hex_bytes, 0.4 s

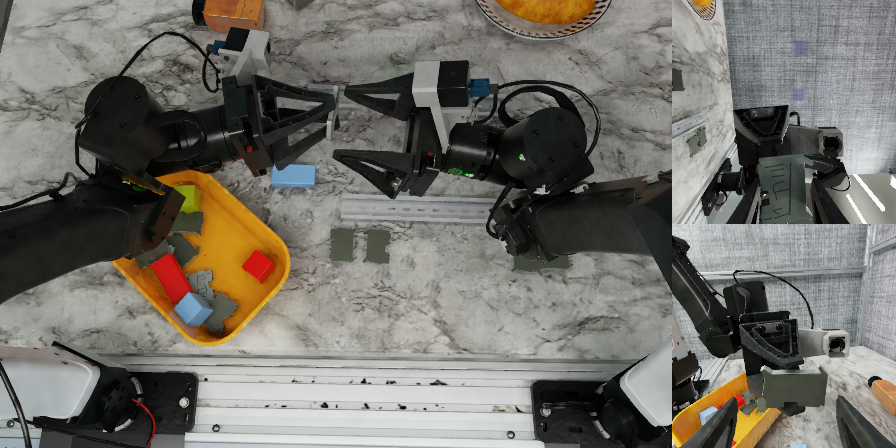R -11 501 267, -97 -18 17, 16 6 98, 68. L -37 492 275, 98 -5 17, -5 -100 0, 35. Camera 712, -5 95 30, 100 5 0

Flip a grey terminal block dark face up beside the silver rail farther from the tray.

7FD8038057FB7FB7F73F48007FC8008068017F7C13
